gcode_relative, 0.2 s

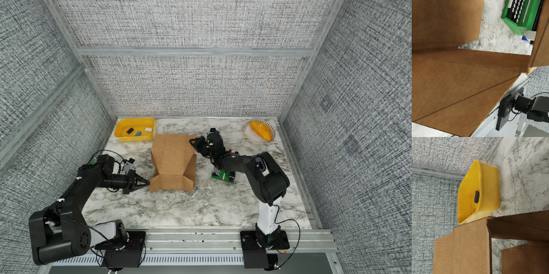R 428 15 158, 64 71 -29, 1 -38 -92, 3. L 200 204 148, 17 -82 -54, 14 -53 84, 0. Camera -125 -52 873, 63 -1 -78, 0 -100 0

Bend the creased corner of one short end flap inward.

T1 G91 G1 X0.0 Y0.0 Z0.0 A0.0 B0.0 C0.0 S0.0
T2 G91 G1 X10.5 Y4.8 Z-3.0 A0.5 B-0.7 C-0.8 S0.0
